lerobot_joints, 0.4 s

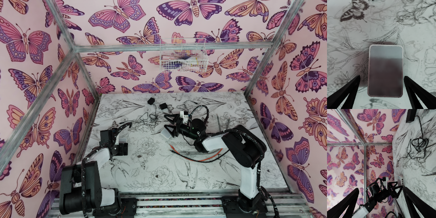R joints 35 115 51 63 -24 90, 381 53 163, 50 86 -2, -2 -1 -100, 93. L joints 8 80 31 -12 3 8, 293 336 27, 49 0 -87, 0 -100 0, 91. Camera -116 68 886, 63 0 -77, -2 -100 -1
{"right_j1.pos": 35.3, "right_j2.pos": 114.5, "right_j3.pos": 50.6, "right_j4.pos": 63.4, "right_j5.pos": -24.4, "right_j6.pos": 90.0, "right_grip.pos": 100, "left_j1.pos": 8.2, "left_j2.pos": 79.7, "left_j3.pos": 31.0, "left_j4.pos": -12.4, "left_j5.pos": 3.4, "left_j6.pos": 7.9, "left_grip.pos": 98}

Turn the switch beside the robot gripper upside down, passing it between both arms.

{"right_j1.pos": 35.3, "right_j2.pos": 114.5, "right_j3.pos": 50.6, "right_j4.pos": 63.4, "right_j5.pos": -24.4, "right_j6.pos": 90.0, "right_grip.pos": 100, "left_j1.pos": 8.0, "left_j2.pos": 80.2, "left_j3.pos": 29.5, "left_j4.pos": -10.8, "left_j5.pos": 3.8, "left_j6.pos": 8.6, "left_grip.pos": 94}
